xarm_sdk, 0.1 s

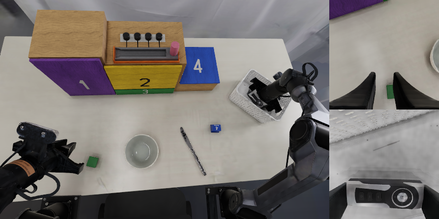R 391 -494 35, 5 -6 -100, -87 -50 -2, 80. L 207 216 210, 46 -18 -87, -37 -93 0, 19. Camera 150 -6 707, 29 -10 -95, -5 -99 9
right.set_servo_cartesian([391.4, -493.7, 34.7, -179.0, -4.5, -60.1])
right.set_gripper_position(678)
left.set_servo_cartesian([206.9, 215.9, 210.0, -180.0, -29.9, -21.8])
left.set_gripper_position(158)

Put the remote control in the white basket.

right.set_servo_cartesian([390.6, -493.6, 17.1, -178.5, -4.4, -61.2])
right.set_gripper_position(329)
left.set_servo_cartesian([206.9, 215.7, 209.9, -180.0, -29.9, -21.8])
left.set_gripper_position(164)
